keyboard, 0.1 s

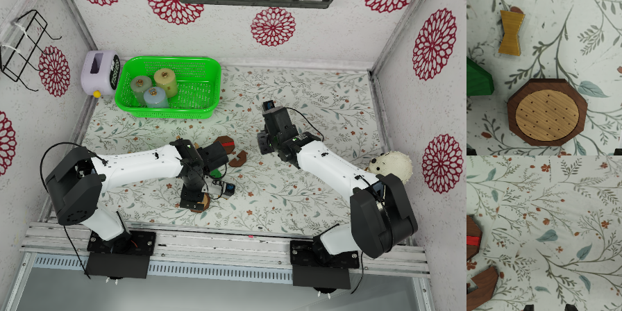R 113 777 492, -14 76 64, 96 -4 27, 21. L -106 843 321, 2 100 0, -15 0 -99, 93. Camera 912, 0 88 48, 100 0 0

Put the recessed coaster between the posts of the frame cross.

-
